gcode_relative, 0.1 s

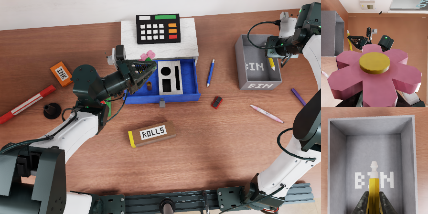R 487 -390 129, 47 0 -88, -10 -99 -5, 9. L 379 36 253, 41 -91 0, 0 0 100, 18. Camera 72 30 786, 32 -2 -95, -7 -100 0

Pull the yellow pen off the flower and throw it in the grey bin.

T1 G91 G1 X0.1 Y1.1 Z-10.9 A0.6 B0.6 C0.2 S0.0
T2 G91 G1 X0.0 Y0.0 Z0.0 A0.0 B0.0 C0.0 S0.0
